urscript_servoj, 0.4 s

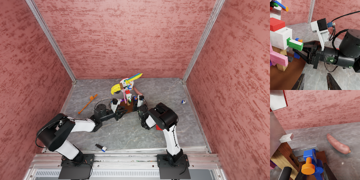R joints 34 121 39 74 13 16, 422 -65 91, 93 35 -13, 32 -92 -22, 23. L joints -32 93 29 50 26 -9, 305 14 148, 49 -84 -22, -81 -53 24, 35. Camera -124 -60 889, 64 0 -77, 0 -100 0
servoj([0.5876, 2.1100, 0.6775, 1.2980, 0.2349, 0.2878]) # right
rq_move(189) # right
servoj([-0.5654, 1.6189, 0.5087, 0.8764, 0.4454, -0.1537]) # left
rq_move(155) # left

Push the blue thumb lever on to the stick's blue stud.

servoj([0.5793, 2.1103, 0.6939, 1.2895, 0.2157, 0.2864]) # right
rq_move(255) # right
